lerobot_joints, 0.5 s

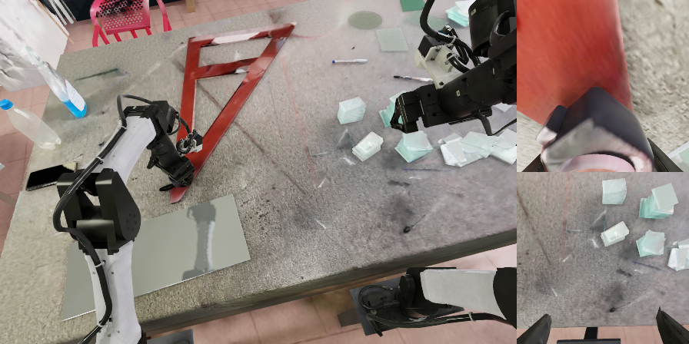R joints -13 78 99 -84 -5 -10, 277 -346 307, 46 -1 -89, -1 -100 0, 92. L joints -13 142 126 -76 1 37, 461 192 31, -3 1 -100, -77 -64 1, 72. Camera -9 -13 700, 53 -4 -85, -21 -97 -9
{"right_j1.pos": -12.9, "right_j2.pos": 77.8, "right_j3.pos": 98.8, "right_j4.pos": -84.2, "right_j5.pos": -4.8, "right_j6.pos": -10.5, "right_grip.pos": 100, "left_j1.pos": -13.3, "left_j2.pos": 141.9, "left_j3.pos": 125.7, "left_j4.pos": -75.9, "left_j5.pos": 0.5, "left_j6.pos": 37.0, "left_grip.pos": 78}

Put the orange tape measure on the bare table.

{"right_j1.pos": -12.9, "right_j2.pos": 77.8, "right_j3.pos": 98.8, "right_j4.pos": -84.2, "right_j5.pos": -4.8, "right_j6.pos": -10.5, "right_grip.pos": 100, "left_j1.pos": -12.5, "left_j2.pos": 140.8, "left_j3.pos": 129.5, "left_j4.pos": -80.5, "left_j5.pos": 0.3, "left_j6.pos": 37.1, "left_grip.pos": 33}
